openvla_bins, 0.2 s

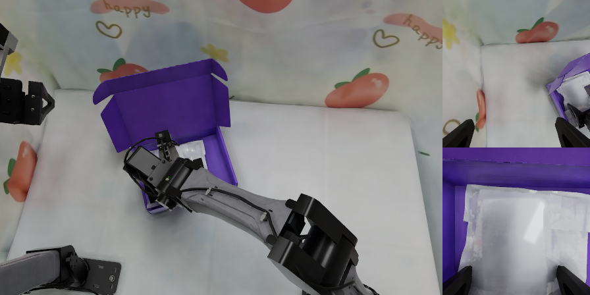R -111 73 775, -12 -2 99, 95 -28 11, 92. L -351 -84 556, 5 -11 99, 99 11 -4, 92. Camera 786, 0 -38 -93

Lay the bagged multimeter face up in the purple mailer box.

129 129 131 128 128 128 255 128 128 128 128 128 128 255
